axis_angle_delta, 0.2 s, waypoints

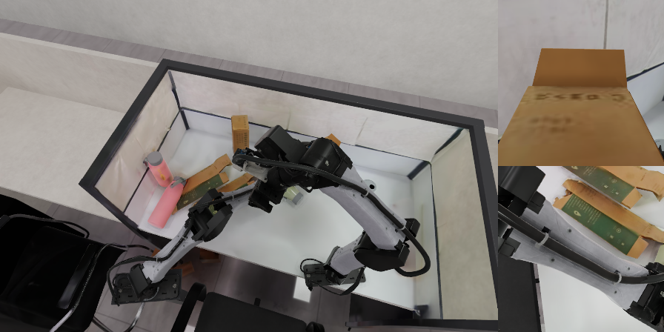R 181 -65 351, 21 43 -88, 88 -47 -2, 91. L 390 -325 170, 51 -86 -3, -86 -51 2, 91. Camera -118 -24 982, 50 -3 -86, -7 -100 -1

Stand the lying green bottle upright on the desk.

right position: 0.0 0.0 0.0; gripper: 9.2
left position: -0.9 -0.6 -1.5; rotation: 0.87 0.18 -0.45 1.1; gripper: 9.2
